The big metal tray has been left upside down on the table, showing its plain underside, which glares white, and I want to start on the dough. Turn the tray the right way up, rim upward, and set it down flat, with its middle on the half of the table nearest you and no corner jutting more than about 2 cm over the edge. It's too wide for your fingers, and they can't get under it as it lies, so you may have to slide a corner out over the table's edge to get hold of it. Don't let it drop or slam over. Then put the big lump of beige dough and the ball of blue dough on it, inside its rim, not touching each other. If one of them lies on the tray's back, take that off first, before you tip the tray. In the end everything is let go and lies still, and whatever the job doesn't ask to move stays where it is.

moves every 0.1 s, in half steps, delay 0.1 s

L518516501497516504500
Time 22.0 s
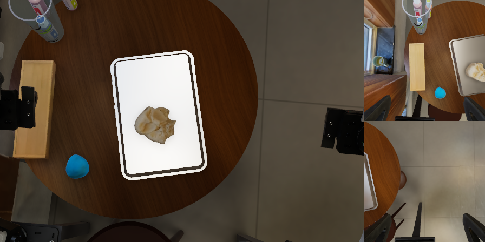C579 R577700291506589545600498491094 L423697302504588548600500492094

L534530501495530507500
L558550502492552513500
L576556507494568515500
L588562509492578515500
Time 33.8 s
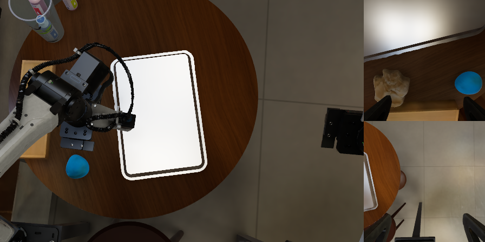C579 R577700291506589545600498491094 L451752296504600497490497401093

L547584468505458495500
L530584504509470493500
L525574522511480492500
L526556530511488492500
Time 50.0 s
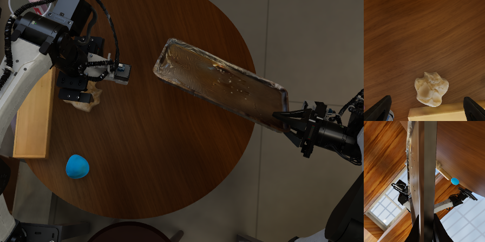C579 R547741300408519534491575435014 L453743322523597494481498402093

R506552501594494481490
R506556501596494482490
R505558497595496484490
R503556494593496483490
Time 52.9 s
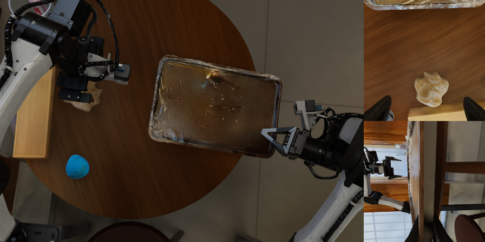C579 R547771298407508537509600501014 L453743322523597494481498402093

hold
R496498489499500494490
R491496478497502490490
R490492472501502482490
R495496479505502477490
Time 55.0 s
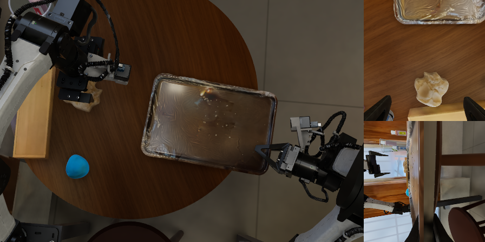C579 R544772288411524539524597494014 L453743322523597494481498402093

hold
hold
hold
hold
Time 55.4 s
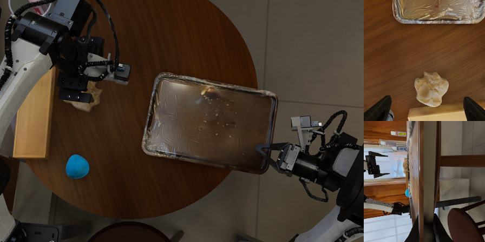C579 R544772288411524539524597495014 L453743322523597494481498402093

R500500500 L526508490502502502500
R500504500 L551516481501502504500
R500506500 L590530467503500508500
R500508500 L622536455503502510500
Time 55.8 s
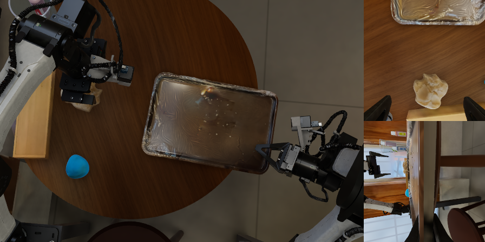C579 R544772288411524539524597495014 L456744320521597494481498402093

R500510500502500500514 L634544451504500513500
R498510500 L634546455504496513500
R500508498500500502510 L618544469508492511500
R501514494 L608538481511492506500
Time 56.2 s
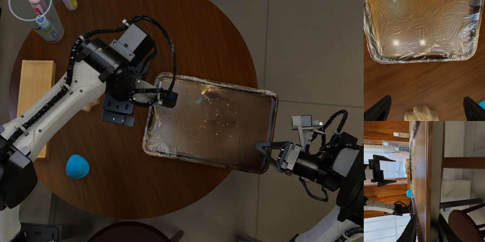C579 R544771289411522541522597497026 L479755309512599491477494403093

R501514492496498497510 L578538493512492502500
R503512492496498497511 L556544502510492499500
R508512489495498495514 L535544509510494497500
R512514488493496495508 L523548509508496497500
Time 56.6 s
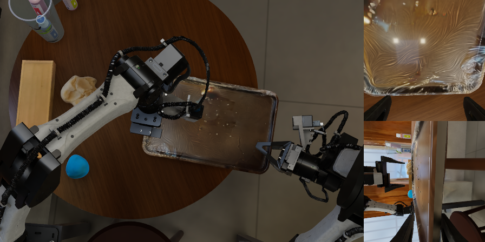C579 R544770289411520542521598498039 L487763307510599494481496402093

R535512479489498492507 L516540504506500499500
R557510468483500489500 L518528503
R580480465492500471505 L510514503506502499500
R587450460499494453500 L497504504
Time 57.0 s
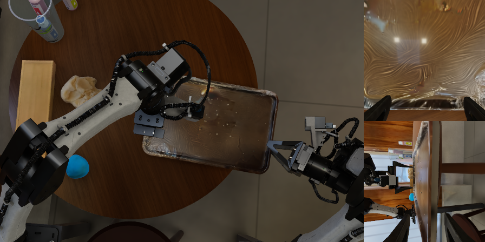C579 R553769289415521548521598496046 L487768308510599495482497402093

R552426473502486434500 L490502503
R522414487501484421500 L485494506
R489430490493490424500 L470486512507504497500
R479452491483502433500 L449486515505504497500
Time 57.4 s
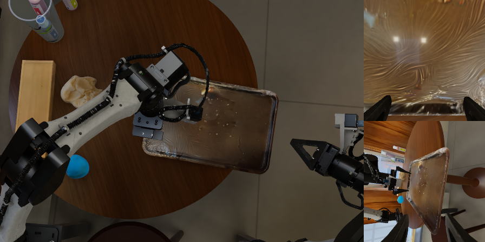C579 R562753290425539553550586507048 L486770307510599495482497402093

R481480493481504435500 L426486520
R491488505486502429500 L412486522
R495490509491492424500 L409486517
R500486514498486419500 L407488515502506500500
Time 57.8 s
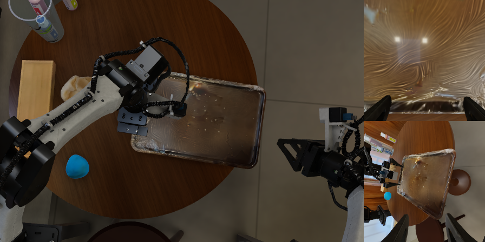C579 R554743288436558550571569511048 L476770310511599496482498402093

R505474519504480414500 L418486510502506500500
R505466519509478410500 L426488509502508500500
R508464515511478411500 L447488504504508503500
R512464514511478411500 L461486502504508503500
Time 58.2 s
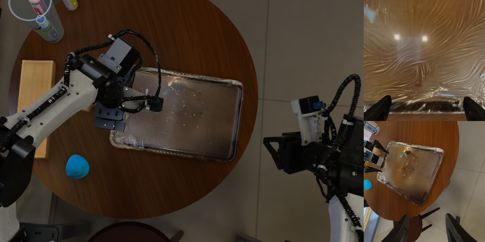C579 R546737289452576543587539529048 L463770312512599495483498402093

R524470516512484421500 L476486499504506503500
R530472516514490431500 L482486497502506502500
R538480516512496445500 L484486498502506502500
R536480517513500455500 L486486498
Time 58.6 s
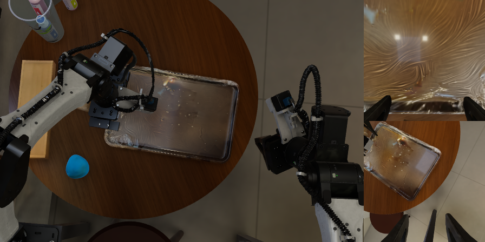C579 R544734289466585540590516541048 L462770313512599496482498402093

R536480519511502463500 L486486498
R533480521513502469500 L486486496
R531480521512504473500 L488486496
R529480520512504475500 L490486497
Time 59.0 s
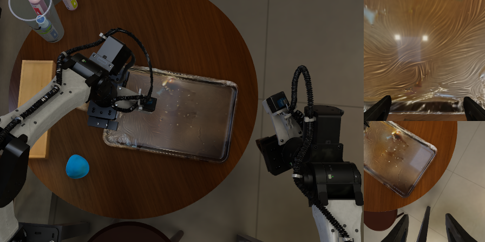C579 R545734289471587540590512541048 L461770313512599496481498402093

R529480520512504475500 L494488497
R527478522511502477500 L497490495
R525482520511502479500 L499492496
R524492514507504483500 L500496498
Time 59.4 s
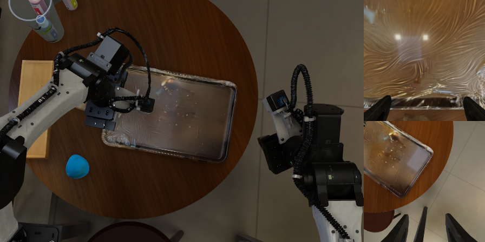C579 R546732290474587542591507542048 L460769313511599496479499402093

R519502507504504486500
R515502506503504490500 L504500501
R509500505503502494500 L504500501
R503500505 L504500501
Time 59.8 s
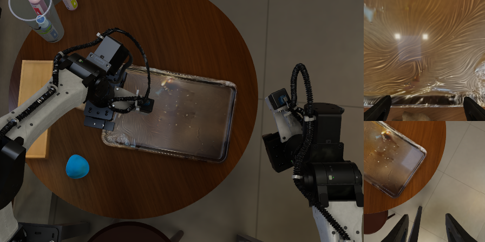C579 R548732291480588544591501541048 L460769312510599496479498402093

R499498504 L504500501
R499498504 L504500501
R497498504 L504500501
R497498504 L504500501
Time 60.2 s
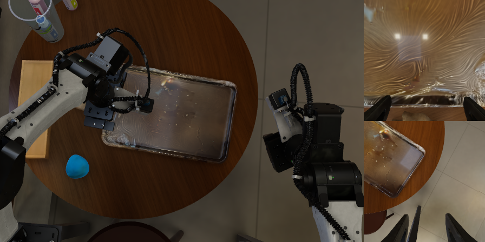C579 R549732291481588544591500541048 L460769312510599496479498402093

L504500501
hold
L504500501
hold
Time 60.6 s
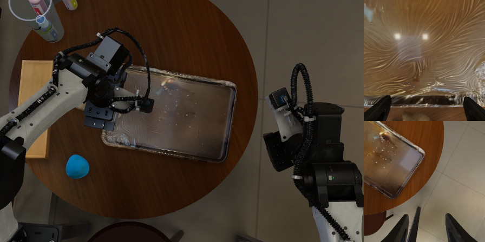C579 R549731291481587545591499541048 L460769312510599496479498402093

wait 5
L504468501502500498500
L504436503
L495408505
L484392510502502498500
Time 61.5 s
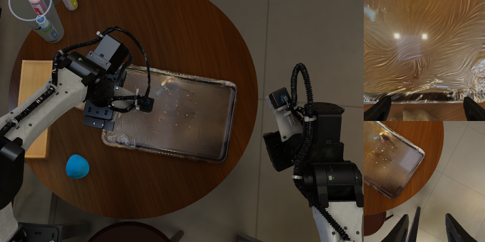C579 R549731291481587545591499541048 L460765313510599496480498402093

L441418518501508504500
L399450528499512510500
L376482533496516514500
L378494535498520514500
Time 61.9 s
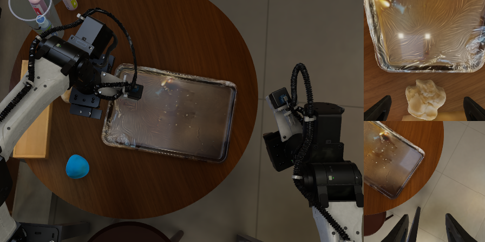C579 R549731291481587545591499541048 L452753317511599498480500402093

L407496529500524512500
L430498522503522510500
L455498516501520508500
L468502510501516508500
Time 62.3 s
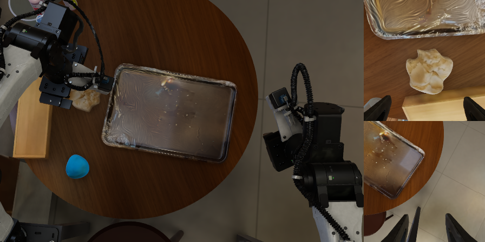C579 R549731291481587545591499541048 L439753322508600497475499403093

L477502507501512506500
L481504505499508506500
L483504504499506506500
L485504504499504506500
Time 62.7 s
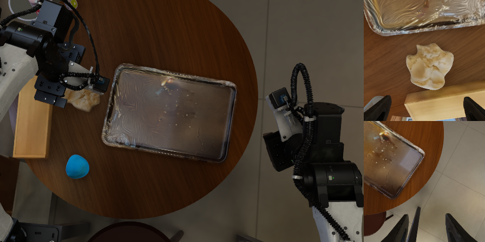C579 R549731291481587545591499541048 L437752322507600498471500404093

L485504504499504506500
L485504504499504506500
L488504502499502506500
L492504501
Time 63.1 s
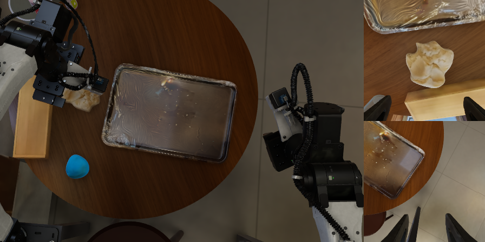C579 R549731291481587545591499541048 L436752323506600498469500405093

L496506499
L498504500
L500506500
L500506500
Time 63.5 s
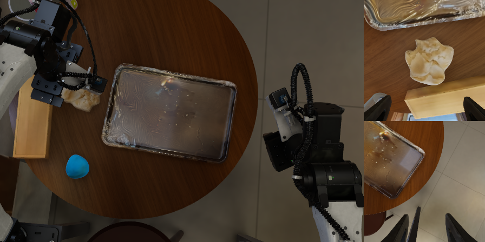C579 R549731291481587545591499541048 L435752323504600498469499405093

L500506500
hold
hold
hold
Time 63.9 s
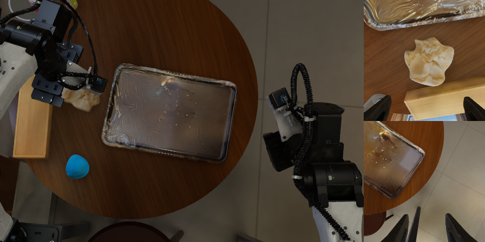C579 R549731291481587545591499541048 L435753323504600497469499405093

hold
L502526500
L502552500
L504576499
L506592503
L508584511
L512572518509500495500
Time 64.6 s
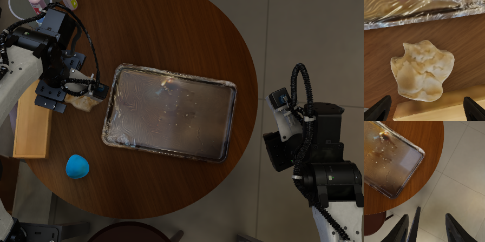C579 R549731291481587545591499541048 L434764320502600492469494405093

L512552518511500496500
L510538516509500495500
L508526511507500497500
L509518509507500497500
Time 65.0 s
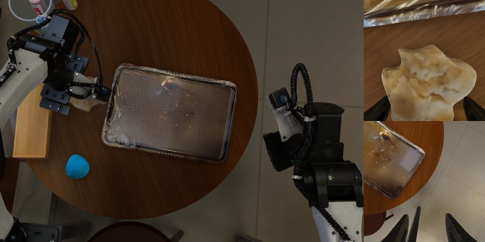C579 R549731291481587545591499541048 L435769322503600495469496405093

L507514505
L507514505
L506514503504500499494
L506514501504500499494
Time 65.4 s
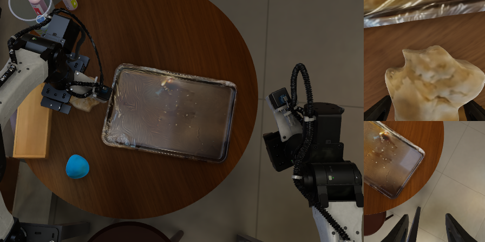C579 R549731291481587545591499541048 L435770322503600496469497405093

L506510501502500498489
L506504503502500498489
L506500503502500498489
L504500499500500498489
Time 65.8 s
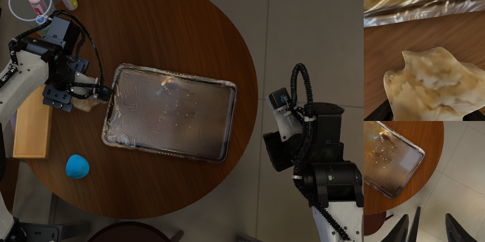C579 R549731291481587545591499541048 L435771323504600497469498405079

L503500496498500500489
L501500496498500500489
L501500496498500500489
L500500498498500500489
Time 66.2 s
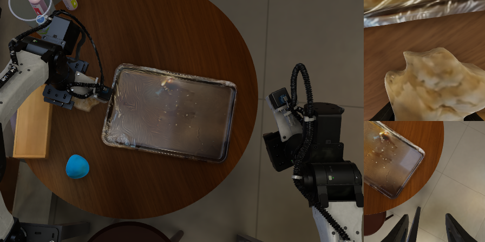C579 R549731291481587545591499541048 L435771323504600497469499405070

L500500498498500500494
L500500498498500500494
L500500498498500500494
L500500498498500500504
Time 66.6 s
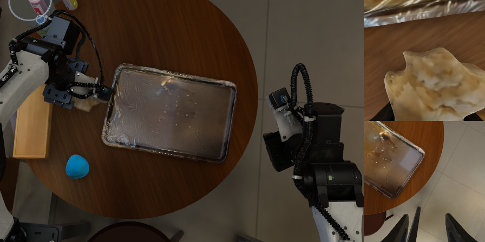C579 R549731291481587545591499541048 L435771323504600497469499405069

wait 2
L500466498500500498500
L502434498
L513406496
L523384495
L561398481
L596414463
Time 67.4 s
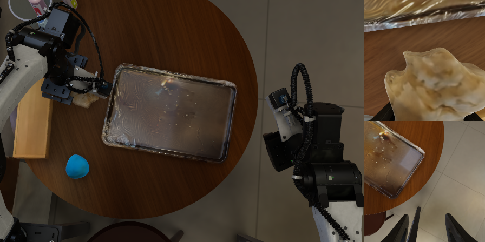C579 R549731291481587545591499541048 L437763324503600496469497405069

L624434453
L630444456
L627454462502492498500
L622466465502490498500
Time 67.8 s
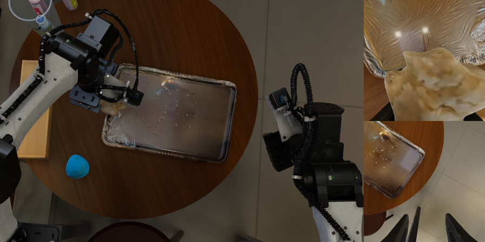C579 R549731291481587545591499541048 L456757317504600497465498406069

L601496470500490500500
L579516471498490502500
L547534485500490502500
L528542500502490498500
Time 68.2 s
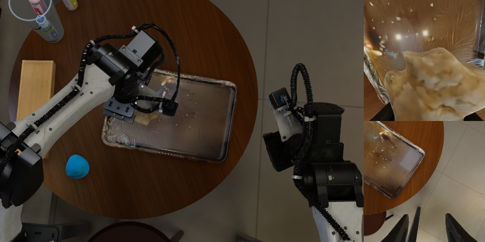C579 R549731291481587545591499541048 L473759312502600495466496406069

L517540509507492495500
L514544512507496495500
L516534514509498493500
L518524517509498493500
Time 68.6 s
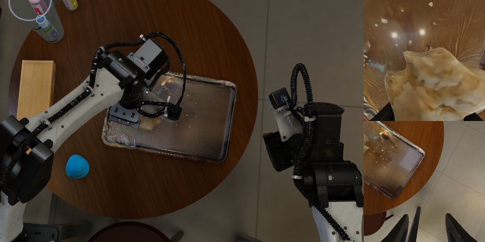C579 R549731291481587545591499541048 L473767310501600493469494405069

L516508514509500493500
L516500514509500493500
L514498512509500493514
L513498510507500495500
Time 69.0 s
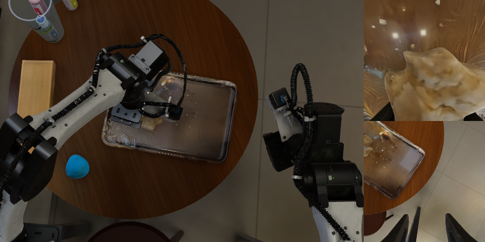C579 R549731291481587545591499541048 L474769311502600494469495405071

L511498508507500495500
L511496508507500495491
L509496507505500497494
L507494505505500497494
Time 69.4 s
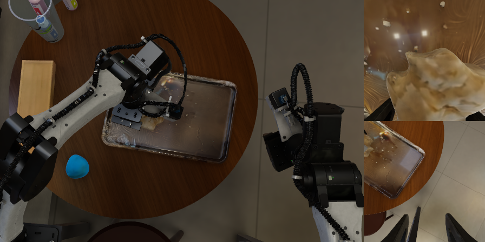C579 R549731291481587545591499541048 L474770311503600495469496405077

L507494505
L505494505
L504494503
L504494503
